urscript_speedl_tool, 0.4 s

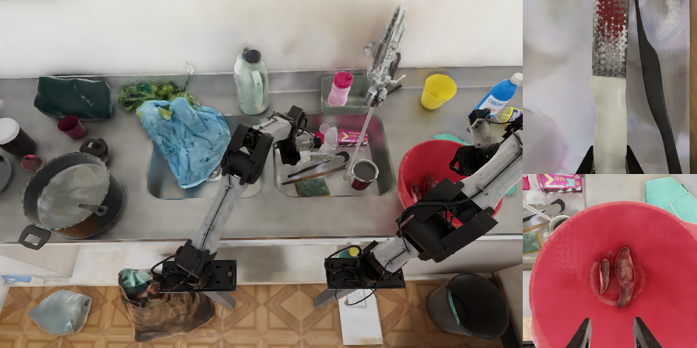R 483 674 374, -1 93 36, 100 1 -1, 37. L 102 1011 588, 24 97 2, 13 -1 -99, 24. Camera 1037, -1 89 47, 100 2 0

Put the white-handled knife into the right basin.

speedl(in_tool([0.000, 0.000, 0.000, 0.00, 0.00, 0.00]), a=5) # right
rq_move(157) # right
speedl(in_tool([0.003, -0.004, -0.004, 0.01, 0.02, -0.01]), a=5) # left
rq_move(213) # left
